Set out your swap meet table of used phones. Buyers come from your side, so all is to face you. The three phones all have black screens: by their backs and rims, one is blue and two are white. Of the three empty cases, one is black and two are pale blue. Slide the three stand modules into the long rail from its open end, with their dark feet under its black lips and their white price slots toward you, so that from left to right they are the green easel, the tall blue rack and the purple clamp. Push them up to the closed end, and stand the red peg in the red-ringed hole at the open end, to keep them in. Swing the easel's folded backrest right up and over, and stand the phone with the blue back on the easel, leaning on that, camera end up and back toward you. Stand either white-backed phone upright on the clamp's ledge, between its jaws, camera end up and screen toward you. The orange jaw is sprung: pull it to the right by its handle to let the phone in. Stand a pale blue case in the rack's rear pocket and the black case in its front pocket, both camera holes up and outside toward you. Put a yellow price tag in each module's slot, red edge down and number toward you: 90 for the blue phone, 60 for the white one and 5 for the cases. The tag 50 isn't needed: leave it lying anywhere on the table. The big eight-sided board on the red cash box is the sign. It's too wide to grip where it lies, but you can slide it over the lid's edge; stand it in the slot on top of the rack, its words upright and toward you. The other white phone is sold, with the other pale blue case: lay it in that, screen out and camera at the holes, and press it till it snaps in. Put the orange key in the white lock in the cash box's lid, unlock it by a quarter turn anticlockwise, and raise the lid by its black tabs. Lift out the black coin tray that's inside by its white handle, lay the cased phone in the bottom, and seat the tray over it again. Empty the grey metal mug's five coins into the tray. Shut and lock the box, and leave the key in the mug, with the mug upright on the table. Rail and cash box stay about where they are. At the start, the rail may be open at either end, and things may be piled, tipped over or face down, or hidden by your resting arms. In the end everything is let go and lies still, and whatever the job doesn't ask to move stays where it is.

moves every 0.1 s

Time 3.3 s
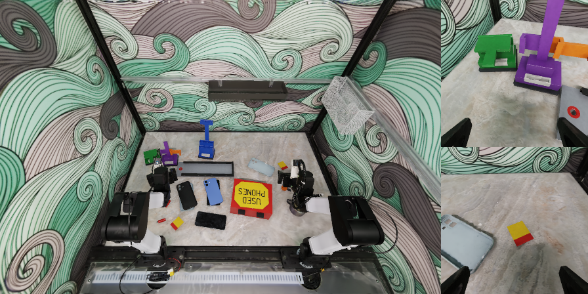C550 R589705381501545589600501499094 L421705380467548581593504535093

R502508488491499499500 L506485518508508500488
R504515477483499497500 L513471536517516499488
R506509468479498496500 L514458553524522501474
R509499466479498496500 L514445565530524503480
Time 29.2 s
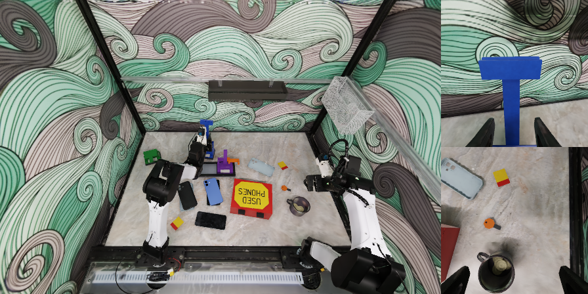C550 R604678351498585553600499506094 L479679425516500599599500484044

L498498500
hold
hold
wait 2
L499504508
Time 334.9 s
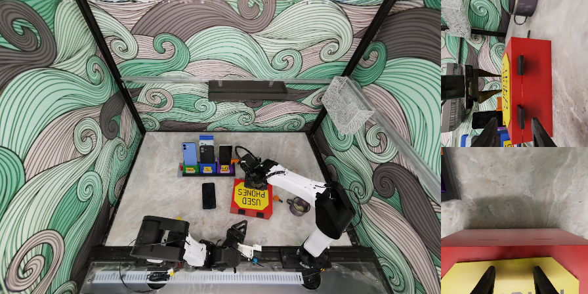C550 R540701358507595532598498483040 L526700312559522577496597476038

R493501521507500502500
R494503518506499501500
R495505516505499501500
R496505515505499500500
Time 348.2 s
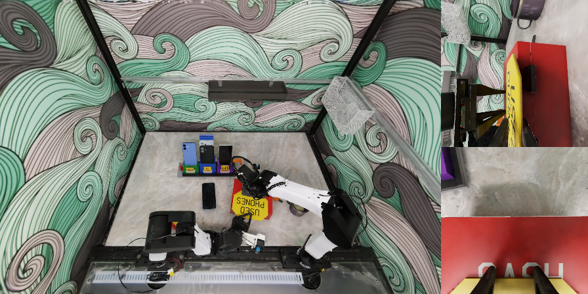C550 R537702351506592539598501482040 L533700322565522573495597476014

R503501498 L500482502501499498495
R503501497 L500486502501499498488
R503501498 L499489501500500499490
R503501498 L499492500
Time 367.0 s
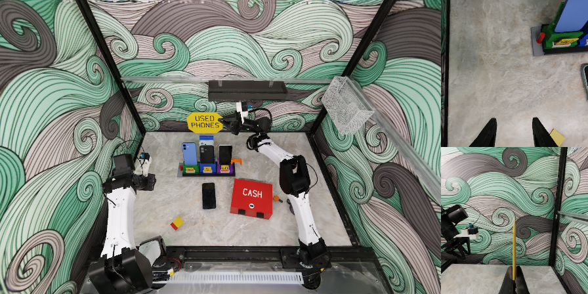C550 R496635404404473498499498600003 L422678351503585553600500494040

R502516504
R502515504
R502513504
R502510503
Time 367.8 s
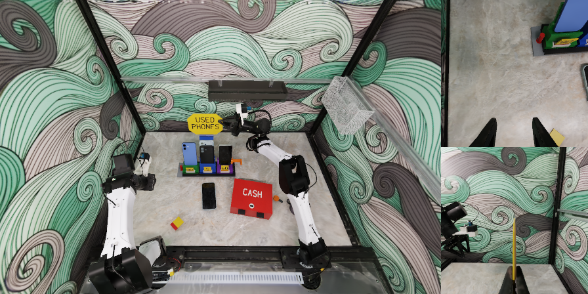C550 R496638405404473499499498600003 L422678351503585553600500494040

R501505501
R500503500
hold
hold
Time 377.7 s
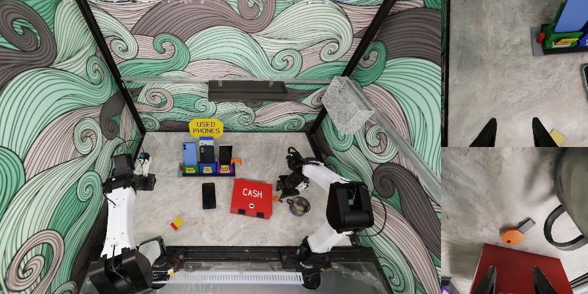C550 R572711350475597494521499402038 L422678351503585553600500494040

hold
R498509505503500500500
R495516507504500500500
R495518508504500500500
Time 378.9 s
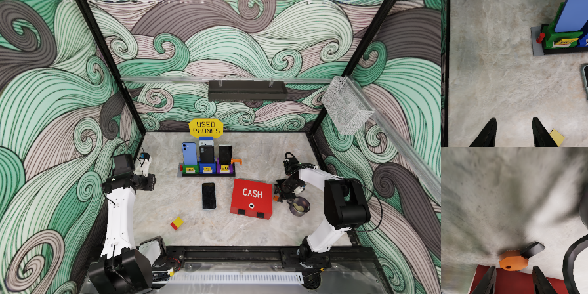C550 R571720350475597496523502403038 L422678351503585553600500494040

R497511499
R497508501
R497506501
R497505501
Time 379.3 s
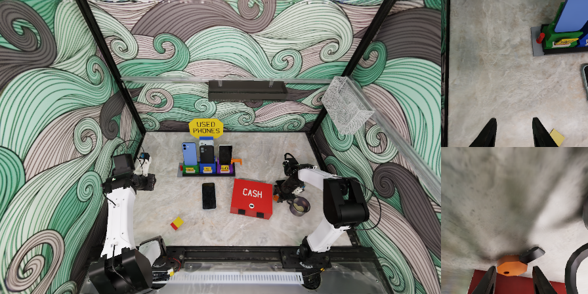C550 R571721350475597495523501403038 L422678351503585553600500494040

R497505501
R498505501
R498504501
R499503500
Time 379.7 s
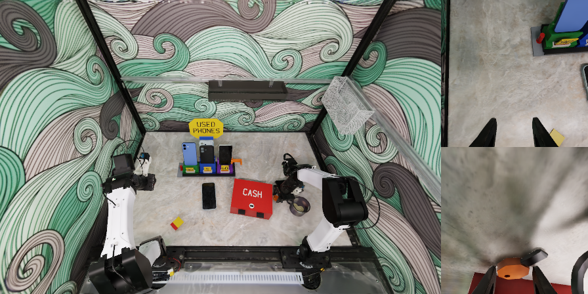C550 R571722350475597494522500403038 L422678351503585553600500494040

hold
hold
hold
hold
R500500500500500500495
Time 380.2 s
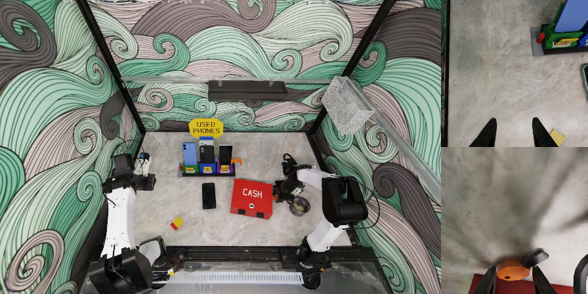C550 R570723350475597495522500402038 L422678351503585553600500494040

R500500500500500500495
R500500500500500500494
R500500500500500500494
R500500500500500500494
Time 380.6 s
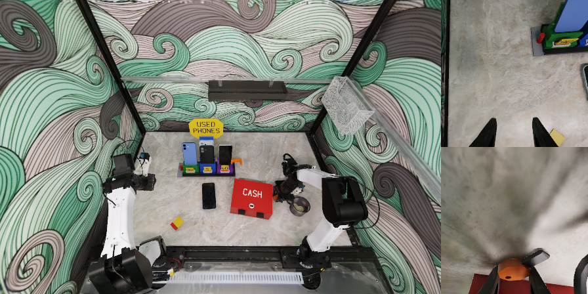C550 R570723350474597495522500402030 L422678351503585553600500494040

R500500500500500500494
R500500500500500500495
R500500500500500500495
R500500500500500500507
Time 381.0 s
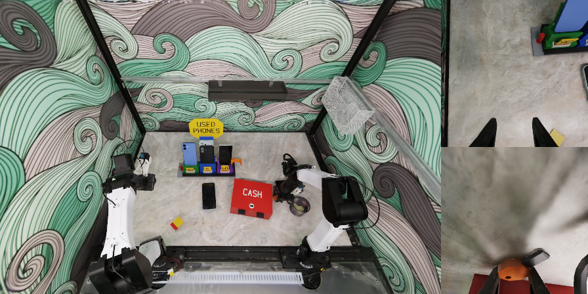C550 R570723350474597495522500402030 L422678351503585553600500494040

hold
hold
hold
R504489496497499499500
R508479493495498499500
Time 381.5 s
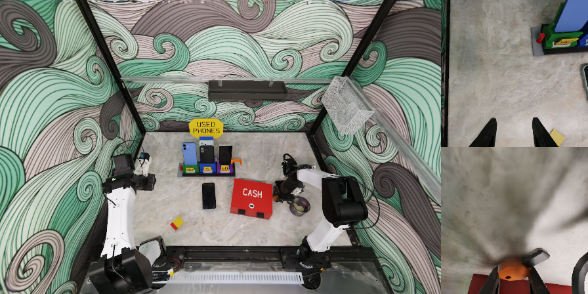C550 R570722349475596493522499402030 L422678351503585553600500494040

R516477505495498498500
R522478520498498497500
R529486531500499496500
R531494531499499495500
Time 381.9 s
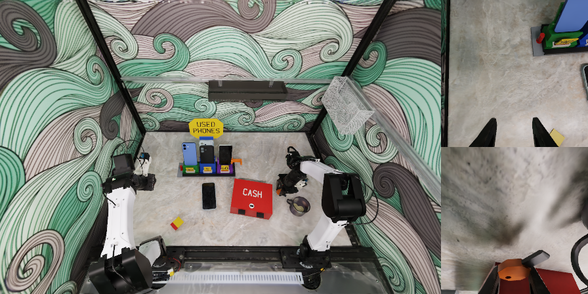C550 R575717357475597492521498402030 L422678351503585553600500494040

R526497522498498495500
R523497520499498495500
R521497517499498495500
R520497517500498496500
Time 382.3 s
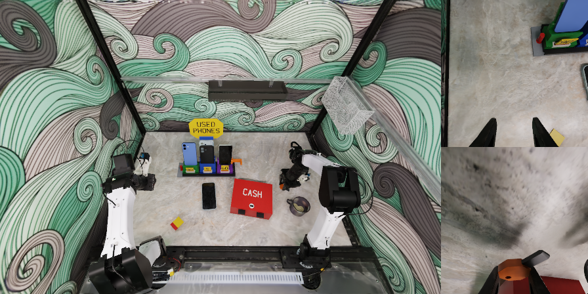C550 R581718364478597492521496402030 L422678351503585553600500494040

R517498513500498496500
R513501509500498497500
R510504506500499497500
R509505506
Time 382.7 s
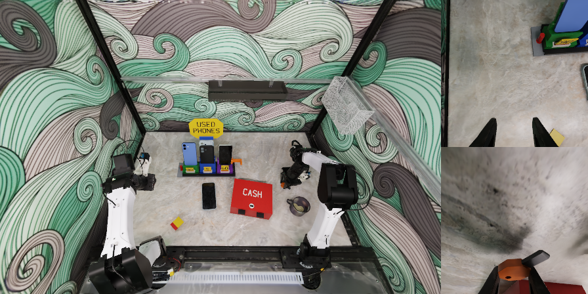C550 R583719366479597491521495402030 L422678351503585553600500494040

R509504507502499498500
R508504507502499498500
R507505505502499498500
R507507502
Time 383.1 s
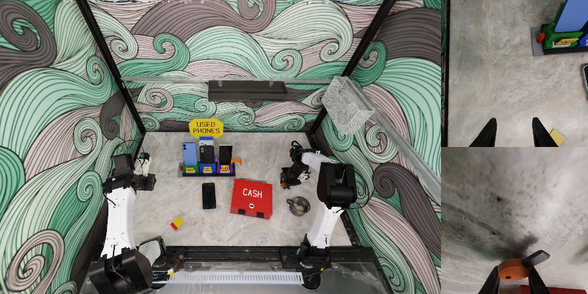C550 R583721367479597492521496402030 L422678351503585553600500494040

R507506500
R507505499
R506503500
R506502500
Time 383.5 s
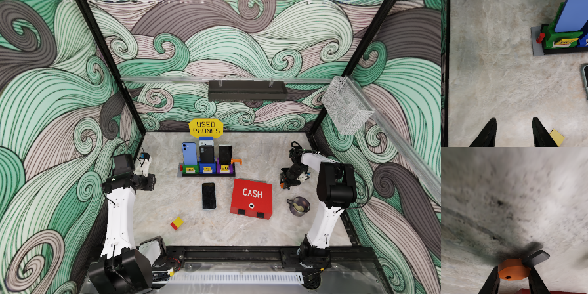C550 R583722368479597492521497402030 L422678351503585553600500494040

R506502499
R506502499
R506501499
R505501499
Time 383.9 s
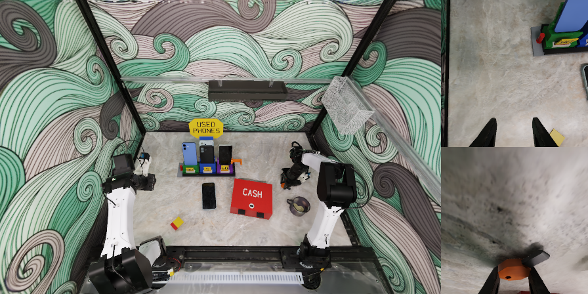C550 R585722367480598492522496402030 L422678351503585553600500494040

R503500499
hold
hold
hold
hold
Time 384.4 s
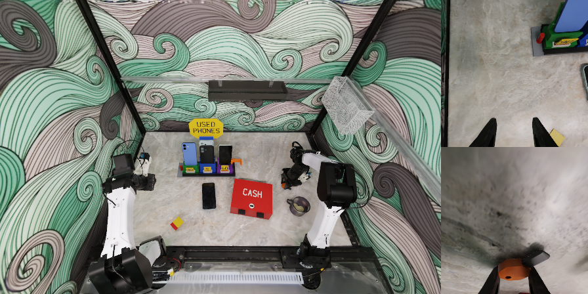C550 R585722367481598492522496403030 L422678351503585553600500494040

R499500500499501500514
R499500500499501500513
R499500500499501500508
hold
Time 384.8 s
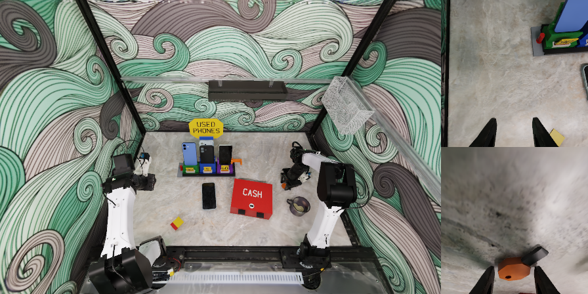C550 R585722367481598492522496403042 L422678351503585553600500494040

hold
hold
hold
hold
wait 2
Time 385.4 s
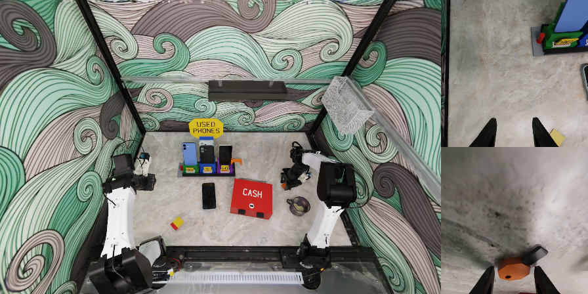C550 R585722367481598491521495402042 L422678351503585553600500494040

hold
R503485495499494500500
R507470490497489499500
R507472495500472497500
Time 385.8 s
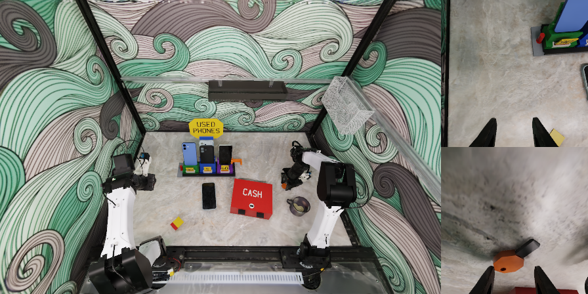C550 R586719366482597487526493404042 L422678351503585553600500494040

R506478501504458496500
R504486501504448496500
R502491499502443496500
R500494499500440496500
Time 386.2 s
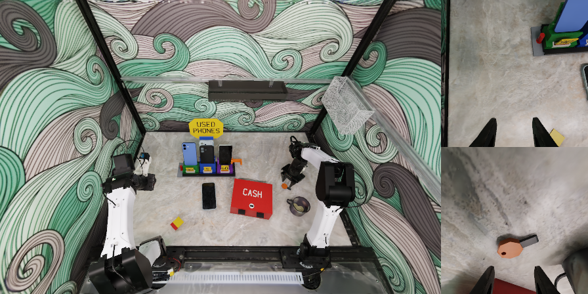C550 R587715367492598484565493424042 L422678351503585553600500494040

R501496499499440496500
R502496500498441497500
R503495501497441497500
R503495502495441498500
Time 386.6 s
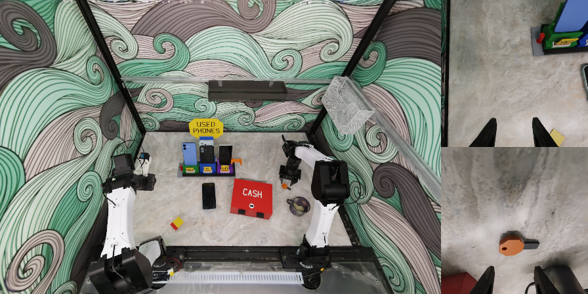C550 R586715367504598480595490470042 L422678351503585553600500494040

R502495502494441498500
R502495501492441498500
R502495501490442498500
R502495501489442498500
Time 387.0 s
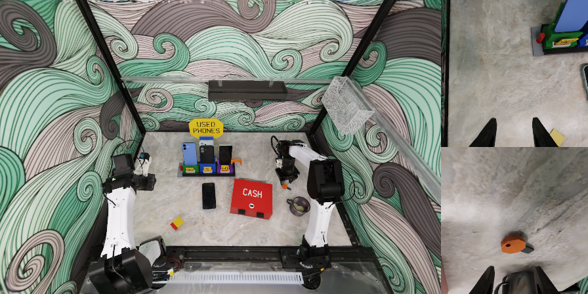C550 R586715367517596479596489525042 L422678351503585553600500494040

R502495502488442498500
R502494501487444498500
R501494502486446498500
R500495502487454499500
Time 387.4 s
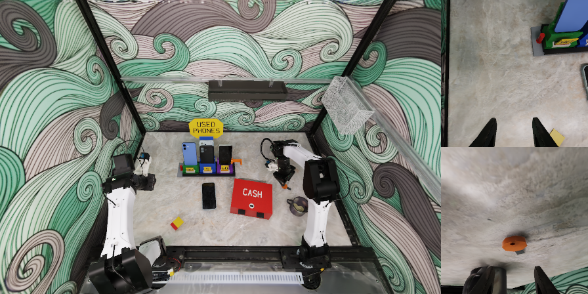C550 R585714368529594480571493570042 L422678351503585553600500494040

R500496501488460499500
R500496500491472499500
R499496500494482499500
R499497500496489499500
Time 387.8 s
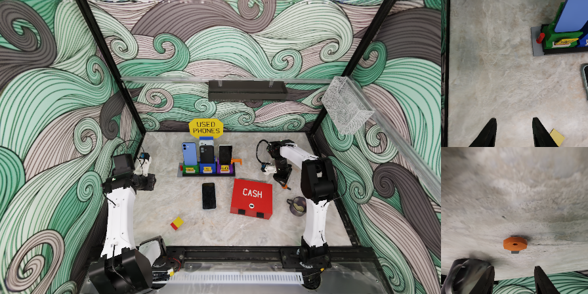C550 R585714368534592481551499586042 L422678351503585553600500494040

R500497500498493499500
R500497499498495499500
R500497499499496500500
R500497499499496500500
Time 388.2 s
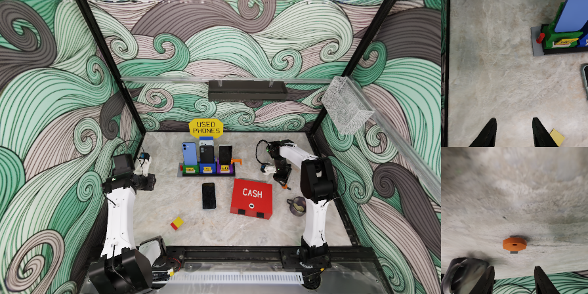C550 R585714368535592481549500587042 L422678351503585553600500494040

R500497499499496500500
R500497499
R500497499
R500497499
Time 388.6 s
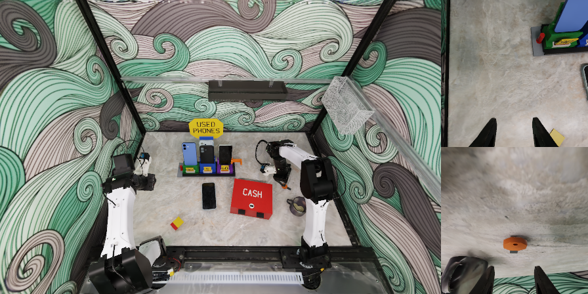C550 R585714368536591481547501588042 L422678351503585553600500494040

R500498499
R500498499
R500498500
R500498500
R500498500
R500498500
R500498500
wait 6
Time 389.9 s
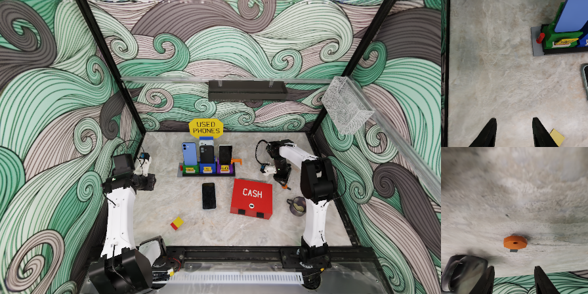C550 R585714368536592481546500589042 L422678351503585553600500494040

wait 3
R503507499500504499500
R505513498500506499500
R506517497500508499500
R506519499500508500500
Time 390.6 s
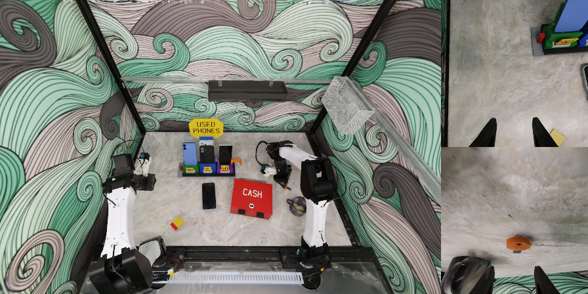C550 R585715367536591480549500587042 L422678351503585553600500494040

R505518502501507500500
R504519502500506500500
R504521501499504500500
R503523500499503501500
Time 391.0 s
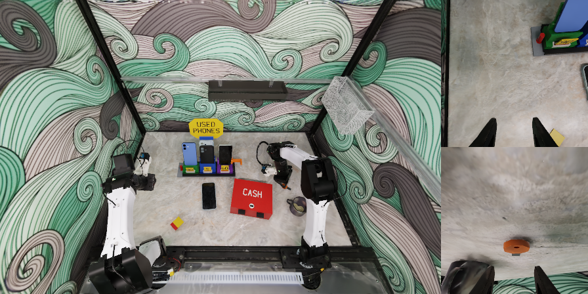C550 R586716367535591480552499586042 L422678351503585553600500494040

R503525500498503501500
R503523500498503501500
R503520501498503501500
R502518501
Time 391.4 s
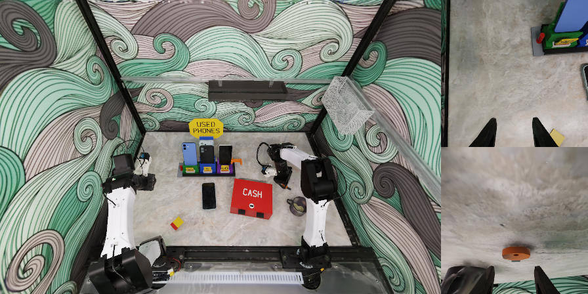C550 R587718367535591480552498585042 L422678351503585553600500494040

R502517500
R501516500
R501516500
R501514500
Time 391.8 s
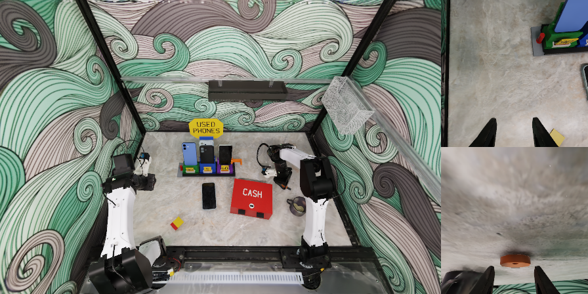C550 R587721367535591478553500585042 L422678351503585553600500494040

R500508500
R499503500
hold
hold
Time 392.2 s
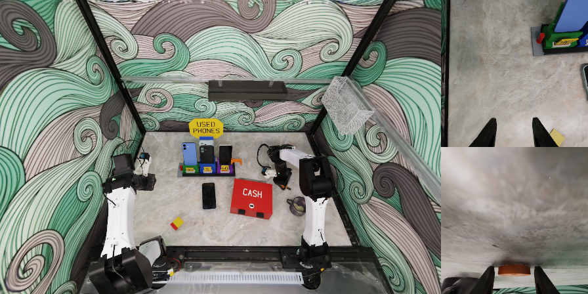C550 R587722367534591478554500584042 L422678351503585553600500494040

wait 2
R499499499500499500495
R499499499500499500495
R499499499500499500494
R499499499500500500494
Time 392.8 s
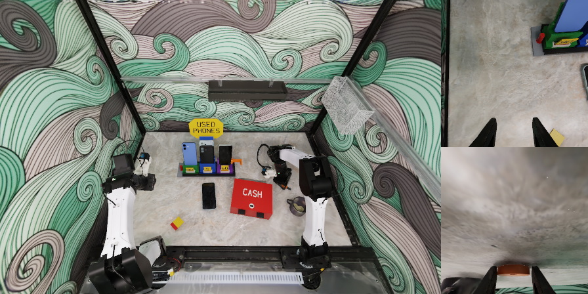C550 R587722367535591478554500584035 L422678351503585553600500494040

R499499499500500500494
R499499499500500500494
R499499499500500500494
R500499499500500500494
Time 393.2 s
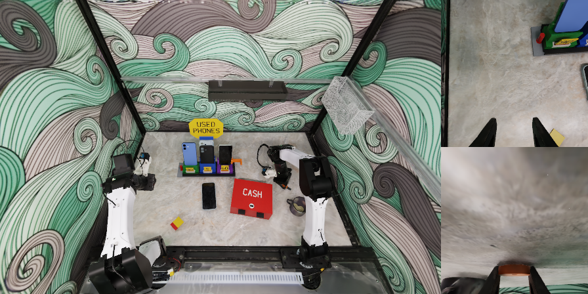C550 R587722367535591478554500584030 L422678351503585553600500494040

R500499499500500500495
R500499499500500500495
R500499500500500500507
hold
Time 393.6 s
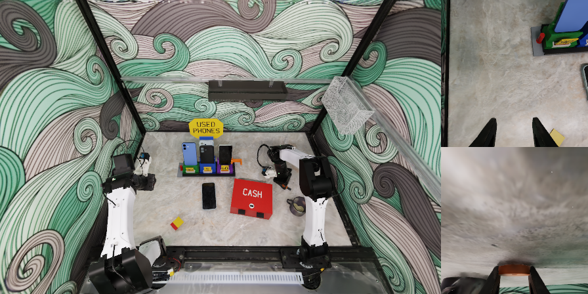C550 R588722367535591478554500584030 L422678351503585553600500494040

hold
hold
R501482494500502497500
R502465488499505494500
R497444485508510488500
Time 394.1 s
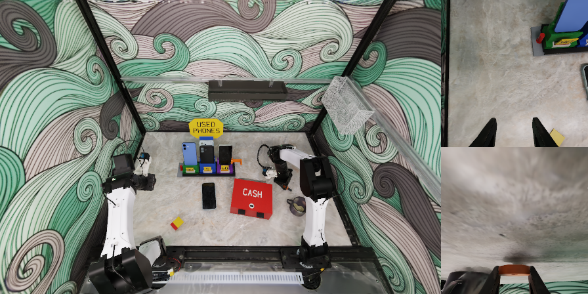C550 R587719364536590475557500582030 L422678351503585553600500494040

R490426487517513483500
R479417491532516481500
R474416491541519481500
R470432489549522485500
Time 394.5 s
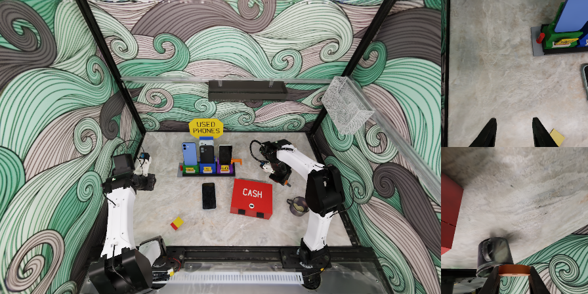C550 R577696360545589497565470570030 L422678351503585553600500494040

R469449486553525488500
R470468485553524492500
R469478490553523496500
R466484493555521504500
